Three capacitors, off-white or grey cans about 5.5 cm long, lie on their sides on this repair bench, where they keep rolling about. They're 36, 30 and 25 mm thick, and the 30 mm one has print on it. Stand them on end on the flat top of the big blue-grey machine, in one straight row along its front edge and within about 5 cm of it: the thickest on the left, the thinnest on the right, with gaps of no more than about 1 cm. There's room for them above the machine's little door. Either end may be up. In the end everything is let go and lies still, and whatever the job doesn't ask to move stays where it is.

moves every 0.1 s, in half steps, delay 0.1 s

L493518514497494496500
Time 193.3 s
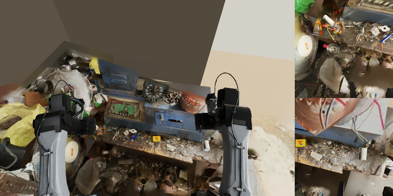C548 R561650344499588548600501500092 L424650340498588547600501501092

L487536527497486495500
L480556543494480491494
L475564548492474489494
L475564546491472487500
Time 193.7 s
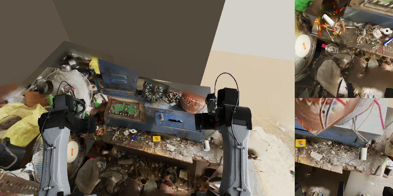C548 R561650344499588548600501500092 L422657347499590544600498507087

L470562545493468487489
L468562545493468487489
L468560545493468487500
L468564545491468487489
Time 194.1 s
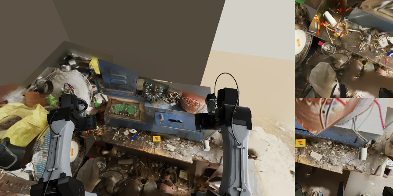C548 R561650344499588548600501500092 L419668355499592540598493520076

L466566546491466487489
L468564545494468489495
L466564544494466489490
L466566544491466487490
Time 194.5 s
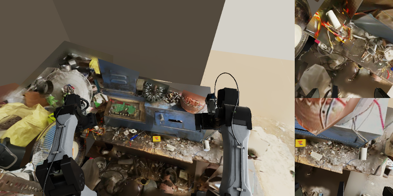C548 R561650344499588548600501500092 L415679363499593536593488534060

L466564544491468487495
L465564548494468489494
L464554556498468490495
L464546556498468490500
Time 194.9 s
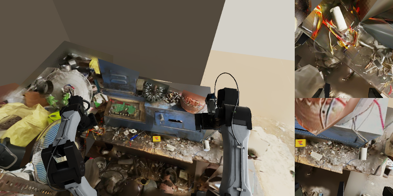C548 R561650344499588548600501500092 L412693369500596528587486547051

L461542561500466490500
L462540565502466491500
L464536562502468491500
L471520549503476493500
